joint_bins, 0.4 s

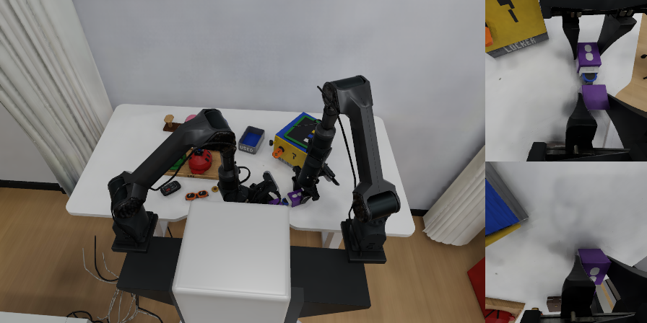R joints 20 132 -44 55 11 33, 230 -177 23, -8 15 -99, -91 -41 1, 42. L joints -61 146 -51 2 -43 1, 185 -85 21, 27 -64 -72, -92 -40 0, 40. Camera -478 -11 983, 67 3 -74, 5 -100 0

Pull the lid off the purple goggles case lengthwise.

128 128 128 127 128 129 0 128 128 127 128 129 128 0
